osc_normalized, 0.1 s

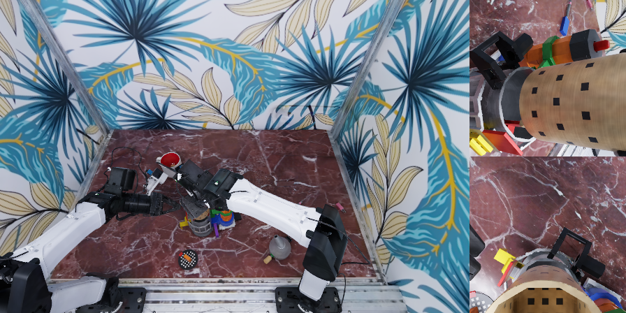R 246 43 206, 36 32 -88, 68 -74 1, 65. L 241 116 173, 14 -86 -49, -30 -51 81, 23. Camera -109 -65 883, 62 -1 -78, 0 -100 1

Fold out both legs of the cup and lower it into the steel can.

[-0.001, -0.003, -0.014, 0.000, 0.000, 0.000, -0.09, 0.000, 0.000, 0.000, 0.000, 0.000, 0.000, 0.50]
